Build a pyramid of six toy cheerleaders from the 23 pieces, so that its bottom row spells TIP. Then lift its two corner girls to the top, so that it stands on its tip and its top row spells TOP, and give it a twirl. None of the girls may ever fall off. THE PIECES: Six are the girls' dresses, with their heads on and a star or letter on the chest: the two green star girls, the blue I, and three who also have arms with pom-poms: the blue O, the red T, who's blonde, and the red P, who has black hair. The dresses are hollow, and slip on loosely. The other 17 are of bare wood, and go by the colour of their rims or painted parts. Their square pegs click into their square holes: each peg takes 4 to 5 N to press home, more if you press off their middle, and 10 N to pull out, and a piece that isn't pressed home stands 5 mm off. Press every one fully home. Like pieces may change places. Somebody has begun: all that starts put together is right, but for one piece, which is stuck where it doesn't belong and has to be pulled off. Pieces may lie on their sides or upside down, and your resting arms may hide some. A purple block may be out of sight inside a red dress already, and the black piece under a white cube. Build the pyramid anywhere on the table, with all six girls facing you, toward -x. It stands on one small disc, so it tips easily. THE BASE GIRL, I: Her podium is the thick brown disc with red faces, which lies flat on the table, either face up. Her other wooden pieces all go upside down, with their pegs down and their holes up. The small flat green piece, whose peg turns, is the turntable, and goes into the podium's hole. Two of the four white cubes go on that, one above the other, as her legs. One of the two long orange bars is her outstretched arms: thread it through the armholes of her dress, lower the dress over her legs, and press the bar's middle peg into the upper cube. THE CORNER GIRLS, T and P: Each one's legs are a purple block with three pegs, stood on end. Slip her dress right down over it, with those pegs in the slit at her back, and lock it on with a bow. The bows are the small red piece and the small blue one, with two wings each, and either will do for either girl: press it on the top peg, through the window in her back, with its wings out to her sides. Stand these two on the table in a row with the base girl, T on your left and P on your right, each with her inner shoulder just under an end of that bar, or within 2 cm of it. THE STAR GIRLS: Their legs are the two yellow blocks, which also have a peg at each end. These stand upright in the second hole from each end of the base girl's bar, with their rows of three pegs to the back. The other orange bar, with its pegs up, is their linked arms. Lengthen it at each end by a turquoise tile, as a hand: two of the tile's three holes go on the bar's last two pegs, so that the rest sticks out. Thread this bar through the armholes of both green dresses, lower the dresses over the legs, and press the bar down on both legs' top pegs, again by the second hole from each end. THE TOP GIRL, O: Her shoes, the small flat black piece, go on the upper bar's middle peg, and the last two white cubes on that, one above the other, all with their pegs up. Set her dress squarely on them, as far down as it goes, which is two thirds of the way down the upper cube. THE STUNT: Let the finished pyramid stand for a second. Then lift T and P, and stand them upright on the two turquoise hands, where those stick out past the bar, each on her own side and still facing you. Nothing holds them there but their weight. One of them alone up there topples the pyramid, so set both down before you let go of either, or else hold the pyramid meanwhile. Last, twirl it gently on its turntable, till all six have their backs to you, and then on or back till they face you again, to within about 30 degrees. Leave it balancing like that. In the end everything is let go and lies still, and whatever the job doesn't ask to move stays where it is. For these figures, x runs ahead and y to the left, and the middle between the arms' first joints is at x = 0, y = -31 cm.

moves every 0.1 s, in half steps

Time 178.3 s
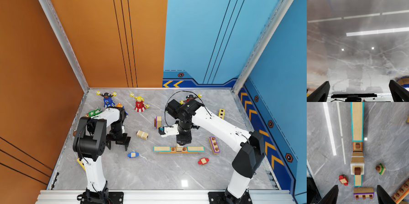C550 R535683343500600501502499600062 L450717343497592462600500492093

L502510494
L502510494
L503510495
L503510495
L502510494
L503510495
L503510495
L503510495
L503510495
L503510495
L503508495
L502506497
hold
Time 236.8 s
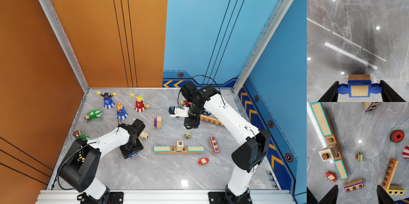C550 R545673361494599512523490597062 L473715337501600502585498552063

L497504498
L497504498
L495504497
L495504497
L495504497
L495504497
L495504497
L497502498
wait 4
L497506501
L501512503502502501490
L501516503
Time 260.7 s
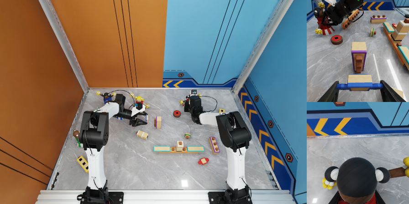C550 R563706428505550587600500495040 L493697384591540500500498400063

R501502498500502500460
R501502498500502500460
R500492493496502500490
R500482488490500496490
R494470484487496494490
R489458481485490493490
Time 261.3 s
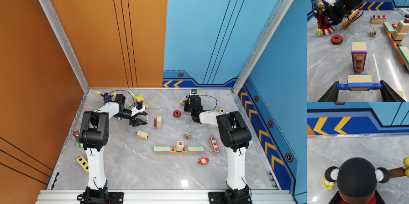C550 R563706428505551586600500495040 L493697384591540500500498400063

R469442473480476490490
R453426470476462489490
R435404468478450490490
R423384465483444494490
R416372461487440494490
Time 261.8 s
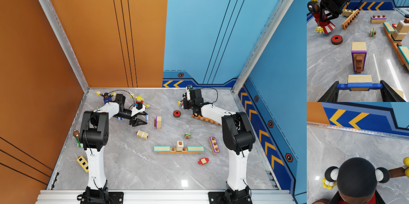C550 R557700425494564577599494513040 L493697384591540500500498400063

R412368456489438495490
R412374449489436498490
R413382442491436499490
R418390436493436500490
R418394431494436501490
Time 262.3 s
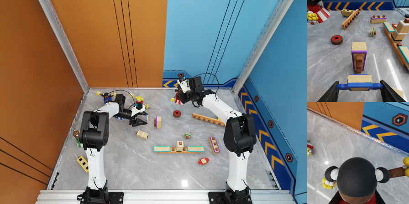C550 R541680421468569565587494549040 L493697384591540500500498400063

R419398430495436504490
R420408428497436505490
R420426425497436508490
R422450422497434508490
R423472420496434510490
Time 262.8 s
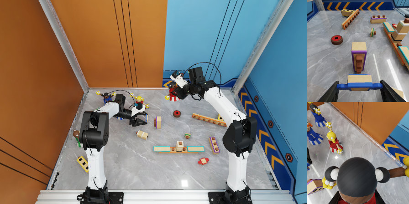C550 R530665413448567553568495573040 L493697384591540500500498400063

R423482420498434511490
R426488419499434513490
R426488419501434517490
R430490417506434520490
R432494414507434523490
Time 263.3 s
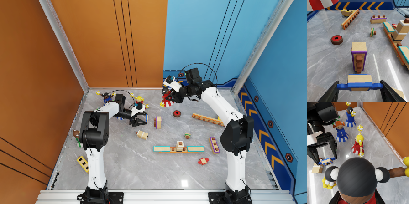C550 R518665402428563530536497593040 L493697384591540500500498400063

R438508408506436525490
R442512409504440527490
R456502427506452525490
R463492439507460523490
R468488446507466523490
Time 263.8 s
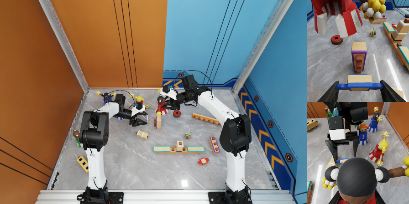C550 R511671392418556511512498599040 L493697384591540500500498400063

R472496447503470521490
R475496446501474517490
R481492455499480513490
R486488463497486512490
R488490466496488510490
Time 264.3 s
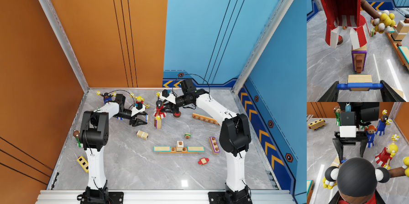C550 R509675388415553505504498600040 L493697384591540500500498400063

R491494466493490507490
R491494466493490507490
R493496467493492507490
R492494469493492507490
R491486470493492507490
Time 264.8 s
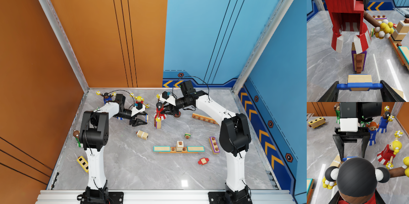C550 R510678387415553504504499600040 L493697384591540500500498400063

R489480472495492508490
R489478472495492508490
R489478472495492508490
R489478472495492508490
R489480472495492508490
R489480472495492508490
R491480470495492508490
R491480470495492508490
R491480470495492508490
R491480470495492508490
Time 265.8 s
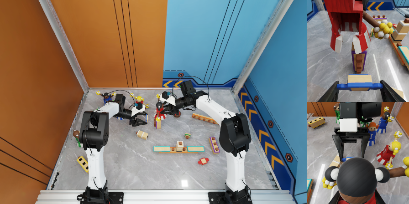C550 R509678388415553504504498600040 L493697384591540500500498400063

R491480470495492508490
R491480470493492507490
R492480469493492507490
R492480469493492507490
R492480469493492507490
R492480469493492507490
R492480469493492507490
R492480471494492506490
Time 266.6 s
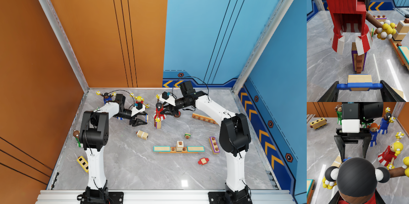C550 R509678387415552503503499600040 L493697384591540500500498400063

R493480477497494505490
R498480485
R502480489
R503480492
R503478492
R503480492
R503478492
R503478492
R503478492
R503480492
R503478492
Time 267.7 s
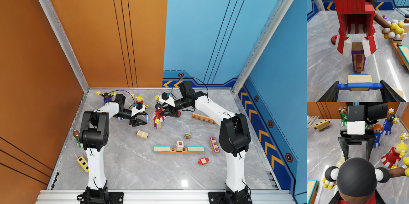C550 R508678385414551500501501600040 L493697384591540500500498400063

R502480494
R502484494
R502488497
R502488497
R502488497
R502488497
R502488497
R502488497
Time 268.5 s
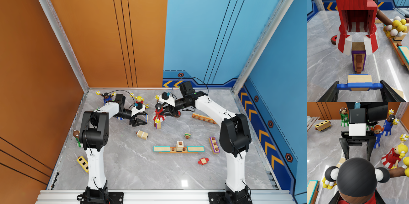C550 R508677384414551500501502600040 L493697384591540500500498400063

R502488497
R501492498
hold
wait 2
R499506502
R500514504502500501490
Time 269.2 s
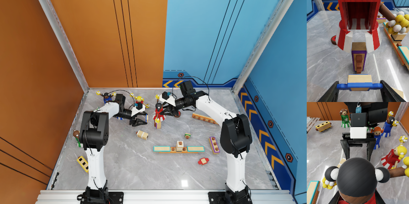C550 R508676384414550500500501600040 L493697384591540500500498400063

R500514504
R498518503
R497516505
R498518503502500501490
R498514503
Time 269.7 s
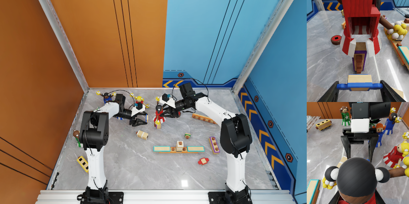C550 R508679383414551499500503600040 L493697384591540500500498400063

R497508505
R497506505
R497504505
R497502505
R497502505
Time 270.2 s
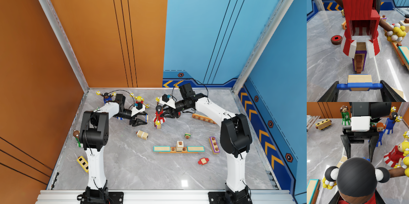C550 R509680383414551499500503600040 L493697384591540500500498400063

R497502508
R498502506
R497502505
R497502505
R497502505
R497502505
R498502506
R497502505
R498502503
R498502503
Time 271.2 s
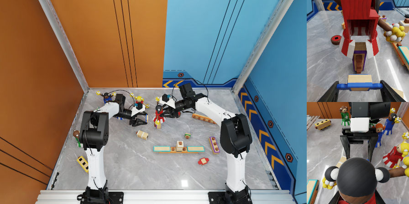C550 R508680383414550500500501600040 L493697384591540500500498400063

R499502502
R499504502
R499504502
R499504502
R499502502
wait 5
R498508503
R500512504
R500518504
R501524503
R501530503500500500490
R501532503
